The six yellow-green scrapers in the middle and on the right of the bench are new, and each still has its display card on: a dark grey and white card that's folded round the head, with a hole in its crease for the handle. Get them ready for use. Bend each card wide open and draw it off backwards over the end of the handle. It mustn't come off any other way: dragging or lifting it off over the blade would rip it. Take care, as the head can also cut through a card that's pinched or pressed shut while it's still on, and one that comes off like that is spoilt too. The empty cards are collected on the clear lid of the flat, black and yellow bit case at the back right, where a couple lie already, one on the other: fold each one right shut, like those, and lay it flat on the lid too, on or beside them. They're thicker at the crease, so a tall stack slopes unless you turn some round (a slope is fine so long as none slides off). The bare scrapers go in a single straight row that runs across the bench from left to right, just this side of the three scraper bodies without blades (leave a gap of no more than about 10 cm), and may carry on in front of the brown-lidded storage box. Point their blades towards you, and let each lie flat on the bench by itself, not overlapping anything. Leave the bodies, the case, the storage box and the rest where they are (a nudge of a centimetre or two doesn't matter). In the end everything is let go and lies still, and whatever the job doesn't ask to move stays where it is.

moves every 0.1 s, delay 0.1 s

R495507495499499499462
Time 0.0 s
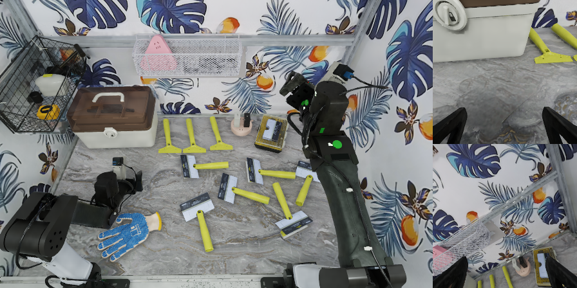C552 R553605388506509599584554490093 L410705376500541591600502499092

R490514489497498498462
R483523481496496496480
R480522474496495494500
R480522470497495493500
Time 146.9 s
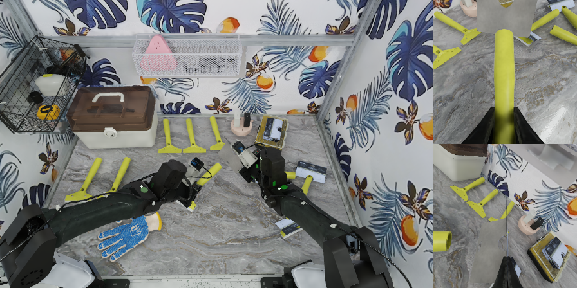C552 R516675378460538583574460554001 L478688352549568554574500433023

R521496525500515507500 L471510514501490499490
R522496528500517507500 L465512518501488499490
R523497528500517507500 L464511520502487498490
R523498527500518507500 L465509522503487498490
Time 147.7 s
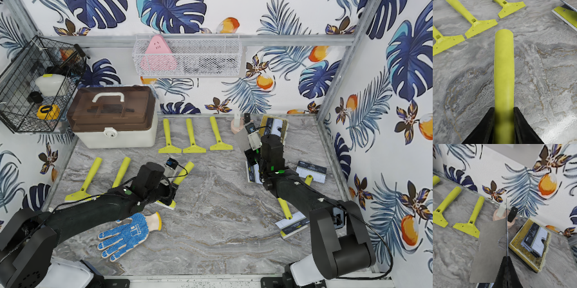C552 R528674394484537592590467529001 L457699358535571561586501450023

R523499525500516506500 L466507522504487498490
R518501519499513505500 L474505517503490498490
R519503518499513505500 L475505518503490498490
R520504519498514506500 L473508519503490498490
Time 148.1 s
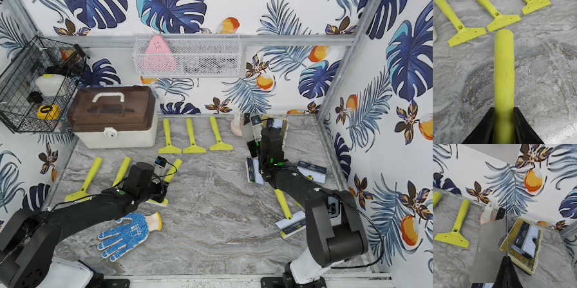C552 R533673401495536593594470516001 L447702362528570565592501460023

R523506523498517506500 L465513521503487499490
R519507516497514505500 L473512516502490499490
R520509516497514505500 L475516515501491500490
R523510518496516505500 L473517517501490499490
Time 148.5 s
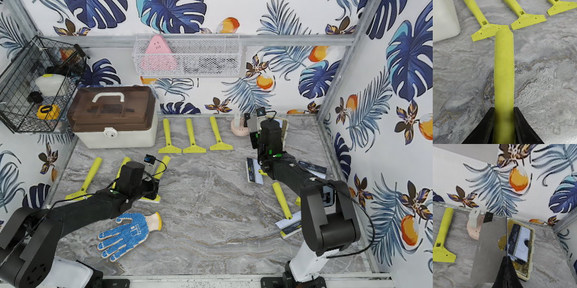C552 R538672408507535593597474502001 L436705367521569569596501471023

R525509523496517506500 L468519519501489499490
R529511526496520506500 L474524515501491500490
R531513527495522507500 L483526512502494499490
R526514520495518506500 L492521509502497499490
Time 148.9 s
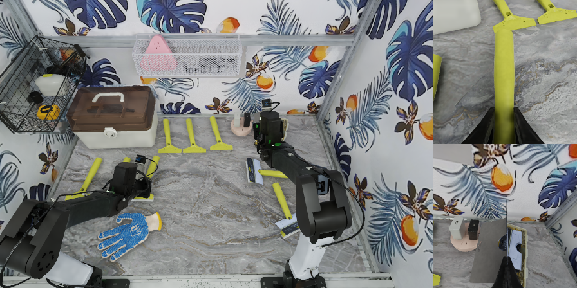C552 R544671417519536591597479488001 L428710370514569571598501480023

R524520515495516505500 L496519508502498499490
R522525510495515505500 L499516509503499499490
R516532507495512502500 L501512508503499499490
R511537503494508499500 L500511505
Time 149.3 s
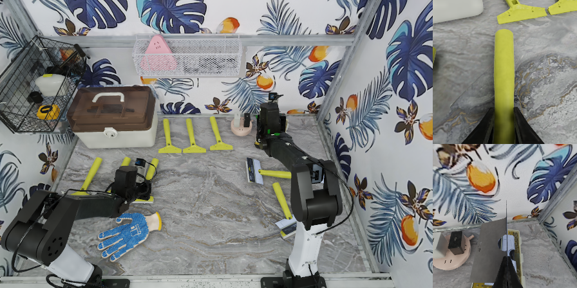C552 R551674425533538587594483472001 L426717371513569571598501482023

R509539497493505492500 L499506504
R508536495492503486500 L499506502
R508536494491502480500 L499507502
R508537494489502476500 L499507502
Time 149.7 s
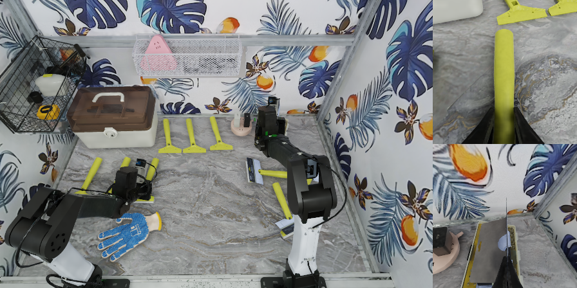C552 R554681425539539583592475469001 L426717372513568572598501482023

R504536495489501475500 L499507502
R500533495489500475500 L499507501
R499528495490500480500 L499507501
R500525495491500482500 L499507501
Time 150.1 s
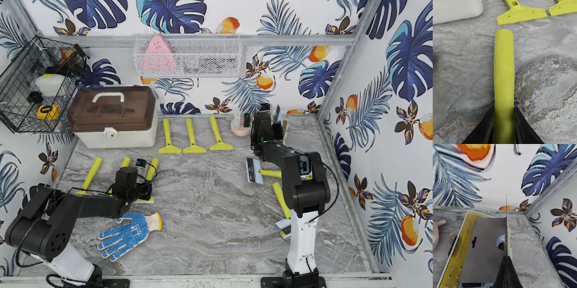C552 R555689425548535580582451472001 L426717372513568572598501482023

R500523495492501484500 L499507501
R500523495492501485500 L499507501
R499525494492501486500 L499507501
R499522494493500489500 L499507500
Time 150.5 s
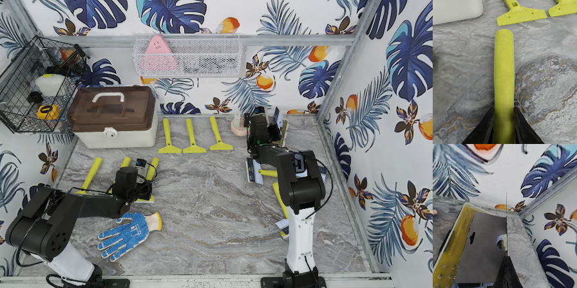C552 R555691426553532579576440473001 L427717372513567573598500482023

R499521494493500490500 L499507499
R499522494493500490500 L498507498
R498521494494500492500 L498507497497500501490
R498521493494500494500 L498507496497500502490
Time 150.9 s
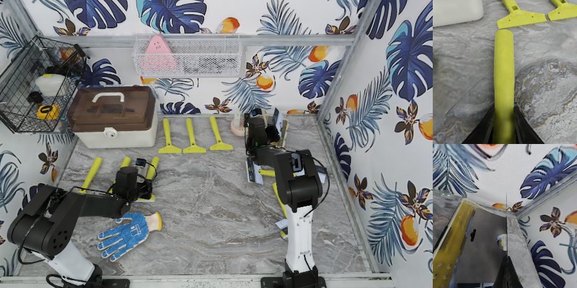C552 R555693426555529578570433475001 L427717373514566574598499483023

R498519493495500496500 L498507496497500502490
R499517493496500497500 L498507496497500502490
R499518494496500498500 L498507496497500501490
R498518493495500498500 L498507496497500501490
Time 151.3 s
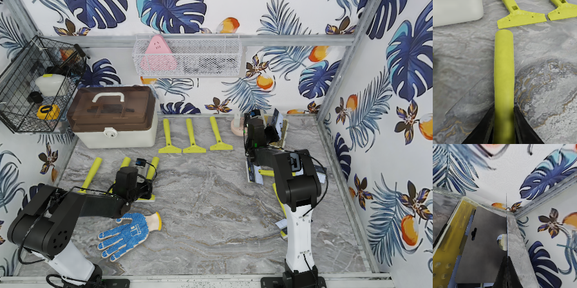C552 R555693426556527578568431475001 L427717373514566574598499483023

R498519494495500499500 L498507496497500501490
R498519494495500499500 L498507497497500501490
R498519494495500499500 L498507497497500501490
R498519494495500499500 L498506497497500501490
R498519494495500499500 L498507496497500501490
R498517494496500499500 L498506496497500501490
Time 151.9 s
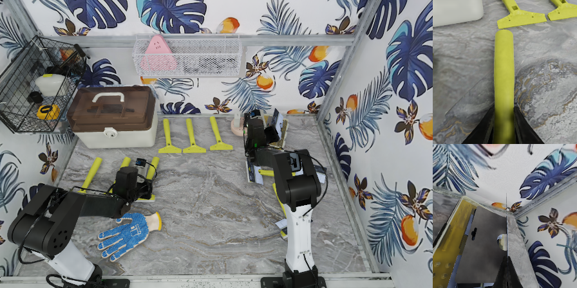C552 R555694426557528578567430476001 L427717373514566574598499483023

R499513495497500499500 L498506496497500502490
R499510496 L498506496497500501490
R499510497497499500500 L498506496497500501490
R499510497497499500500 L498506496497500501490
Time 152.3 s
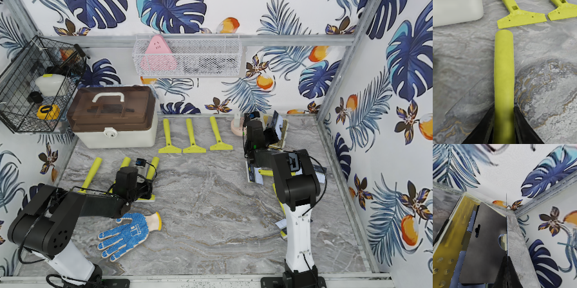C552 R555695425557528577567430475001 L427717373514566574598499483023

R499510497497499500500 L498506496497500501490
R499510497497499500500 L498506496497500501490
R499510497497499500500 L498506496497500501490
R499510497497499500500 L498506496497500501490
R499510497497499500500 L498506496497500501490
R499509498496499500500 L498506496
R499509498496499500500 L498506497
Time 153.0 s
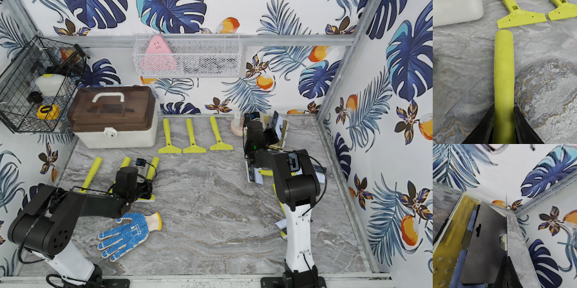C552 R555695425557527577567430475001 L427717373514566574598499483023

R499508498496499500500 L498506497
R499508498496499500500 L498506497
R499508498497499500500 L498506496
R499505498497499500540 L498505497498500502540
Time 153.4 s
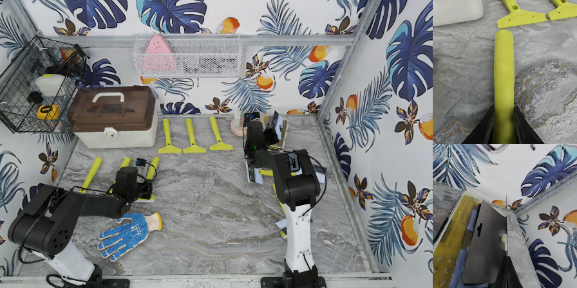C552 R555696425557527577567430475001 L427717373514566574598499482023

R500502498497499500540 L498505496498500502540
R501494499498499501531 L498504497498500501540
R501483501499499502507 L498504497498499501518
R498482506499499508500 L498499496498499501513
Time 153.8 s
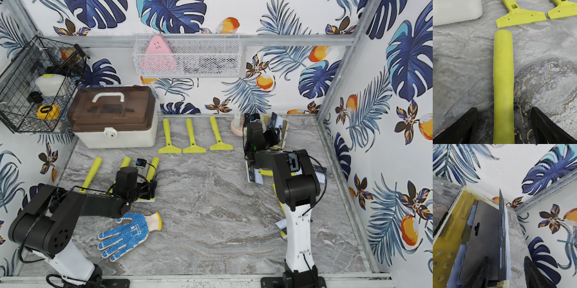C552 R556697423558529576566429476044 L427717373514566574598500482069

R496482511500500513500 L498494495498499501505
R492482517502500521500 L498480492
R490482520504501526500 L498467489
R489483521505503528500 L501454487
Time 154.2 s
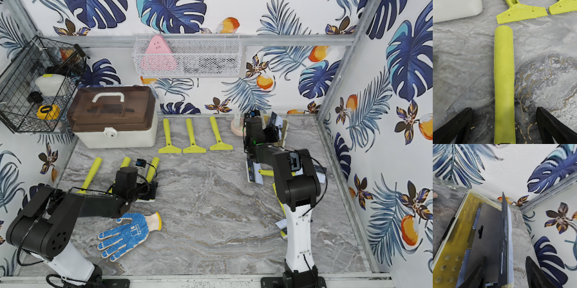C552 R554696426555537575573435478046 L426717371513569571598501482077

R489489519504504529500 L506443489504501498500
R493497513502503523500 L507450495505501498500
R495503508501503523500 L517462488505508497500
R495504506501503525500 L526474480505513497500
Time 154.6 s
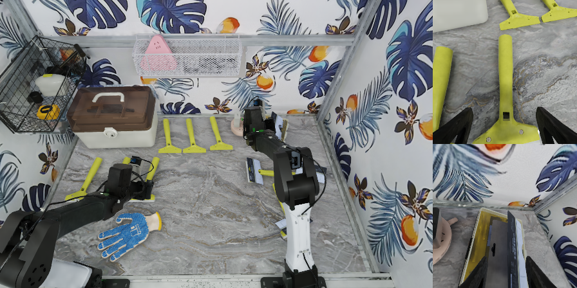C552 R549694431546548575587457475046 L425706365512571570598501482077

R496497507503503521500 L526479482505513497500
R496493509504503521500 L531481478507517496500
R495493509505503522500 L534483476507519496500
R494492509505503521500 L534484477507519495500
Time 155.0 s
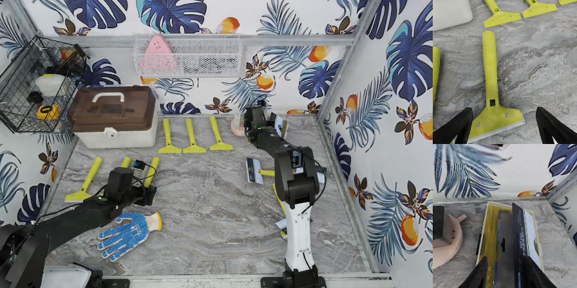C552 R548697431539556573592471473046 L431705359520571567596501471077

R495496509505503521500 L537481476508521494500
R494499508504503521500 L538480476509522494500
R495498508504503518500 L536480477509521494500
R497500508504502514500 L538480475509522494500
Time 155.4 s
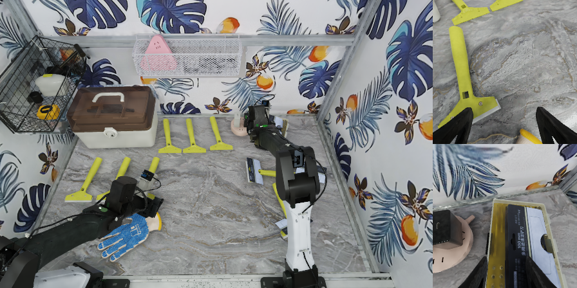C552 R546700432530563572595490469046 L440705349535570562588499452077

R497500508504501511500 L539480474509522493500
R498498508504501508500 L536481476508520493500
R499500508504501506500 L537481474508521493500
R500504507504500505500 L538481473509522492500
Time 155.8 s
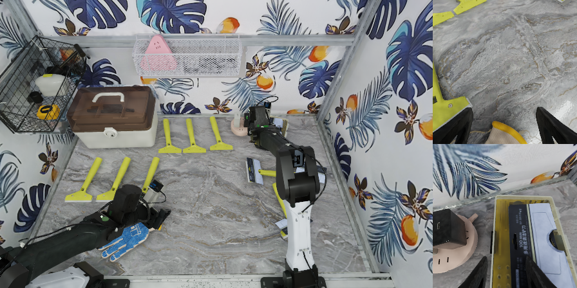C552 R545701432527564572595496468046 L448705340547569555577498437077

R500506506503500504500 L536481475508521492500
R500504504502500503500 L537483474509521492500
R501502503 L540482475509522491500
R501501502 L538483476509521490500
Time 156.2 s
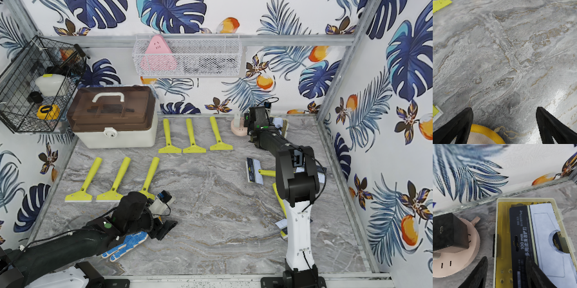C552 R545701433526562574595498468046 L455707332556569546565498424077

R501492501 L538489476509520490500
R501482501 L538494476509520490500
R501479501 L535494479508518490500
R500466495 L529488488508513489500
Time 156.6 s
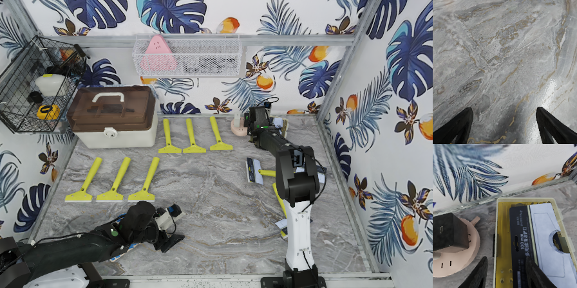C552 R545701433526563573595498468046 L463711323564568535550497414077

R498452490 L526481496509510488500
R499451490502499502500 L522478499509507488500
R501446486504495503500 L519478500508506489500
R501444484506489503500 L516478500507505490500
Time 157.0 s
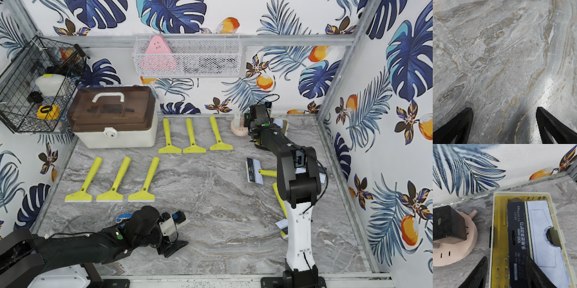C552 R545699429526567570595496468046 L466713321568566532544498410077

R506452479506482502500 L515478501506505491500
R509460480505476501500 L514480500505505491500
R513464484506473501500 L514480500505504492500
R511465487507470501500 L513480500505504492500
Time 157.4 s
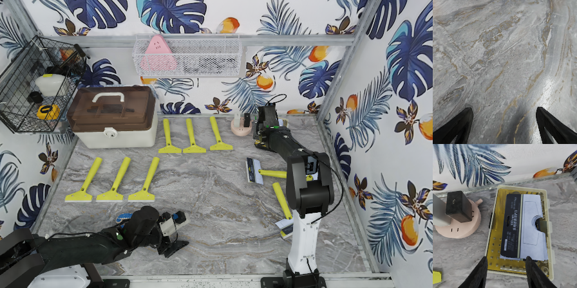C552 R547695420514570570598498482046 L467713321569565532543498410077

R506464486508468501500 L513480501506504492500
R503461486509467501500 L513480501506504492500
R502460485509466500500 L513480501505504492500
R502461484509466500500 L513480501505503492500
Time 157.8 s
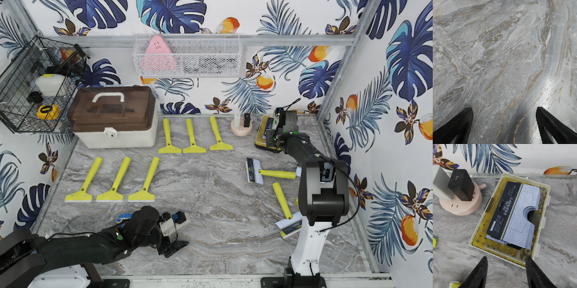C552 R553694414495572569600500507046 L467713321569565532543498410077

R502465480508465500500 L513480501505503492500
R501470476506465500500 L513480501505503492500
R501473473505465500500 L513480501505503492500
R501474472505465500500 L513480501505503492500
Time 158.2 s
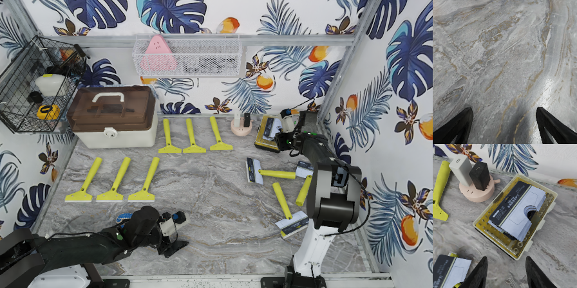C552 R558692408476571566594501534046 L467713320569565532543498410077

R501471473506465501500 L512481501505503492500
R502468476507464501500 L510484502504502493500
R502474475506464501500 L507488502503502495500
R502484472504465502500 L504493501502501497500
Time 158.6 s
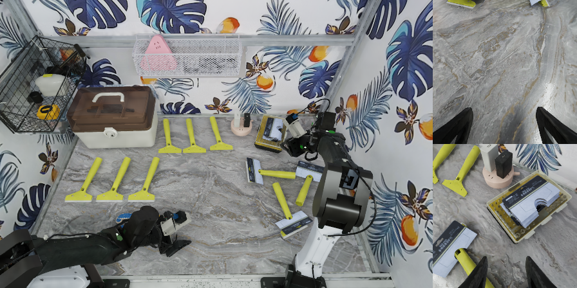C552 R562689401458571557580500560046 L469710321573561532541499409077

R501496467501465502500 L503494500
R501499465500466503500 L502495500
R502501466500466503500 L502495500
R502503465501466504500 L502495500
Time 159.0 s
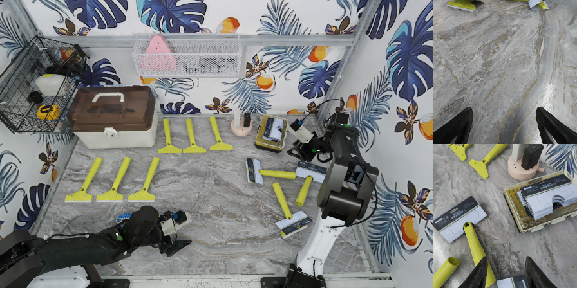C552 R567691394445573541559500581046 L470709321573560532541499409077

R501508467501470504500 L502495501
R498510470501475505500 L502495501
R497507475501480505500 L502496501
R498502482502485505500 L502496500
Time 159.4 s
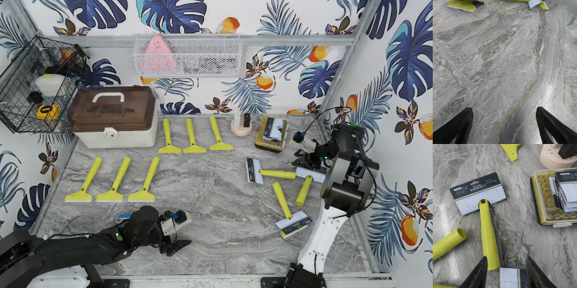C552 R569700386435574521533502594046 L470709321573560532541499409077

R500496488503489504500 L502496500
R500495490502492503500 L502496500
R500494492502494503500 L502496501
R501495493501495503500 L501496501
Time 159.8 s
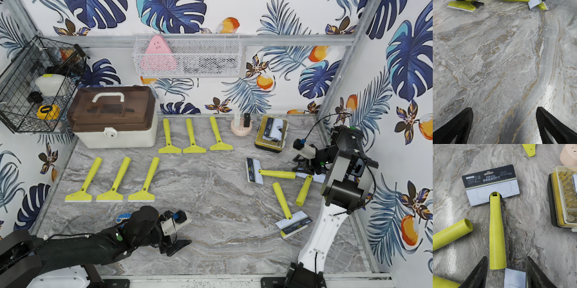C552 R570703383433573516524501597046 L470709321573560532541500409077

R502496493500496503500 L501496501
R502497493499496503500 L501496501
R502497492499496502500 L501496501
R501494493499497502500 L501497501
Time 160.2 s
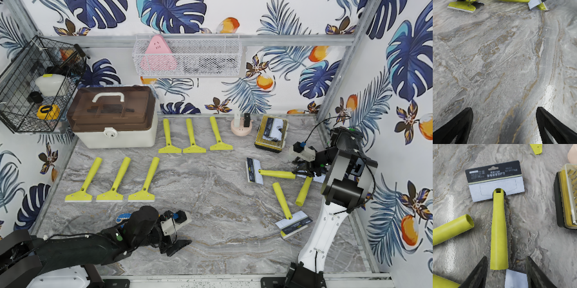C552 R570706382432572513520500598046 L470709321573560533541500409077

R501491494 L501497500
R501489495 L501497500
R501489495499500503500 L501497501
R501489495499500503500 L501497501
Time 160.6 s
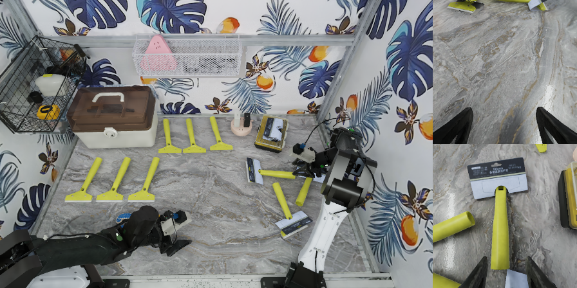C552 R570707382432573512517500599046 L470709321573559533541500409077

R501489496499501503500 L501497500
R500489496499501503500 L501497500
R500489496499501503500 L501497501
R500489496498501503500 L501497500
R500489496498501503500 L501497500
R500489496499501503500 L501497501
R500489496499501503500 L501497501
R500489496499501503500 L501497500
R500489496498501503500 L501497500
R500489496499501503500 L501497500
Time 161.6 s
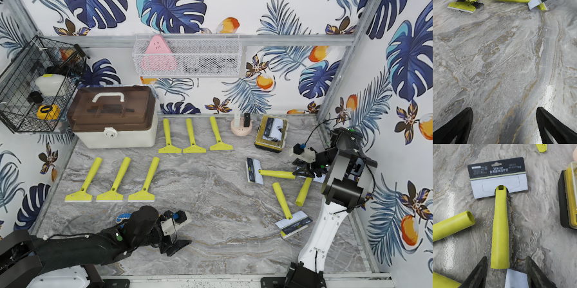C552 R570707382432572512517500599046 L470709321573559533541500409077

R500489496499500503500 L501497500
R499490497 L501497501
R499490498 L501497501
R499490498
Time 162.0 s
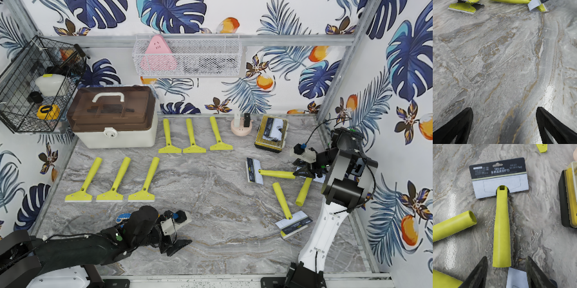C552 R571707381432572512517500599046 L470708321574559533541500409077

R499491498
R499491498
R499491498
R499491498
R499491498
R499491498
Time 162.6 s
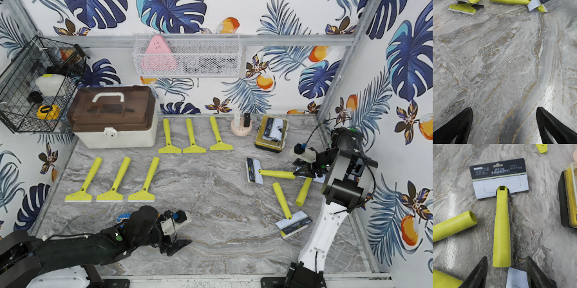C552 R571706381432572511517500599046 L470708321574559533541500409077

R499493498
R499495499
R498496500
R498497501
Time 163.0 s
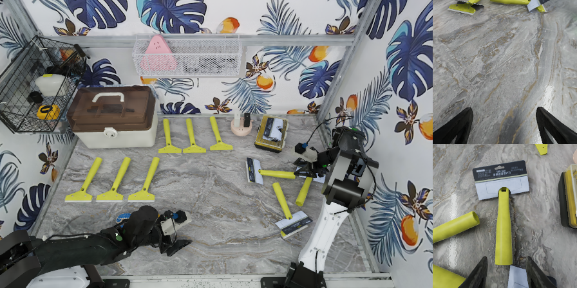C552 R571705381431572511517501599046 L470708321574559533540500409077

R498498501
R498498501
R497502500501501501508
R496506500501500501508
R494513499501500501505
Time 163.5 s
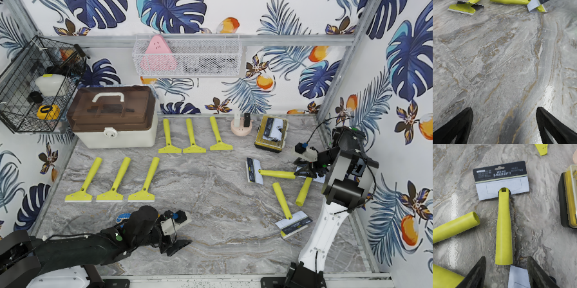C552 R571705380431572511517502599052 L470708321574559533540500409077

R493517500
R494517501
R495515503
R495513505
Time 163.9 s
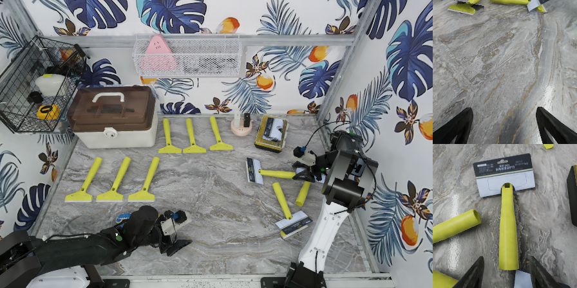C552 R570709379431572510517502599054 L470708321574559533540500409077

R494513504
R494512504
R493511503
R493512503
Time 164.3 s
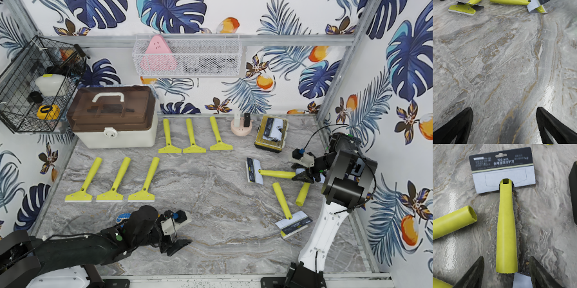C552 R570712380432572511516500599054 L470708321574559533540500409077

R492512502
R493510502
R494507502
R494505502
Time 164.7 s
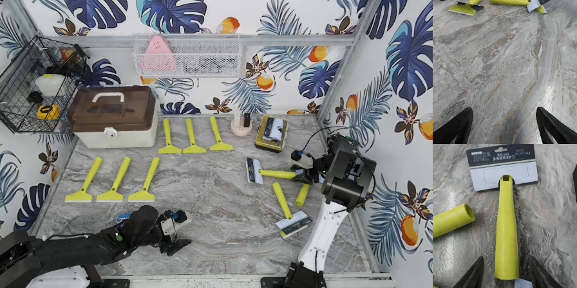C552 R570714380432572511516500599054 L470708321574559533540500409077

R494504502
R494503502
R494503501
R494503501
R494503501
R494503501
R494503501
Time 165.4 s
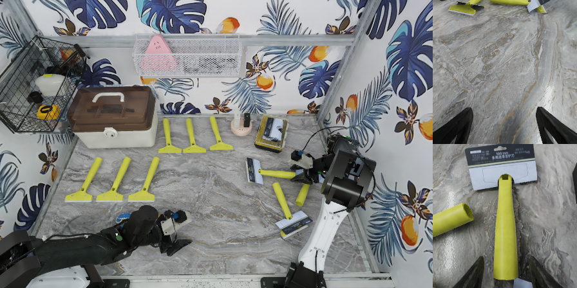C552 R570715380432572511516500599054 L470708321574559533540500409077

R494503501
R496502501
R498501501
hold
